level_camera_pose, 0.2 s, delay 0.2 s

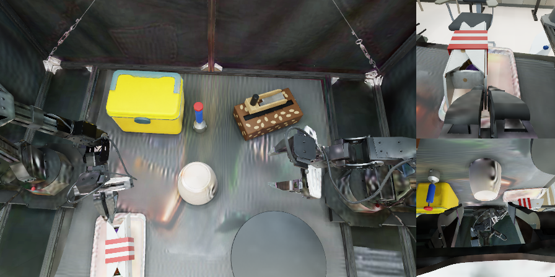R 152 643 182, -73 69 4, -7 -2 -100, 66. L -270 793 80, 12 42 -90, -99 0 -13, 3. Camera 871, 0 93 37, 100 0 0
R538661296427569504493498400066 L432698270512542410401500487003

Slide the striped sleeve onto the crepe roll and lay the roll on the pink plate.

R538663296429570503493498400068 L429702268504541409400498495000
